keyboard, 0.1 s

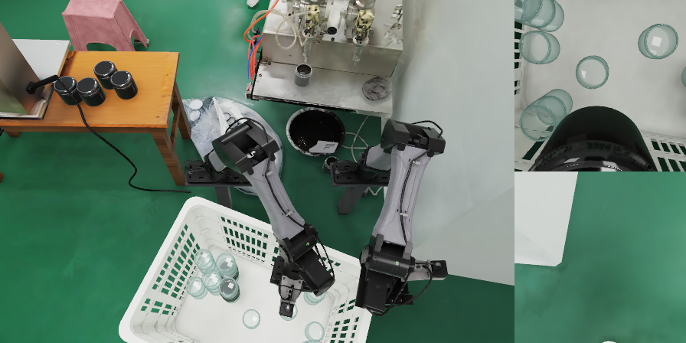R 355 869 154, 61 79 -5, -7 -1 -100, 91. L 91 984 155, -4 97 -26, -97 3 23, 62. Camera 1302, 0 89 46, 100 0 0

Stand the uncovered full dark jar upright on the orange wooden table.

R> a8 f1 s3 k1 e2 x4 L> a8 r22 w18 q4 x5
